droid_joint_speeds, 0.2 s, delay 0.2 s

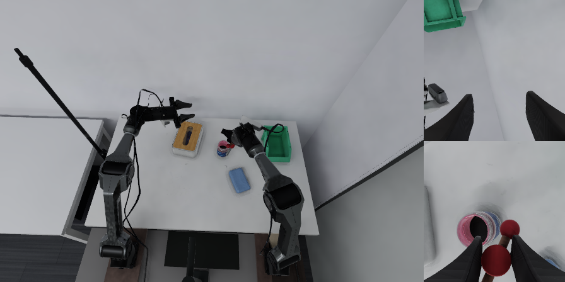R joints 24 112 -98 -8 56 49, 453 -126 162, 43 5 -90, -34 -92 -21, 23. L joints -2 131 -118 -81 66 -76, 544 77 247, 35 -91 -22, 93 31 19, 45. Camera -87 -33 1006, 53 1 -85, 4 -100 2

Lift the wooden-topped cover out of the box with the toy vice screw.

[-0.56, -0.33, 0.53, 1.32, -0.38, -0.85, 1.00, -0.37, 0.04, -0.01, 0.05, -0.05, 0.00, 0.49]
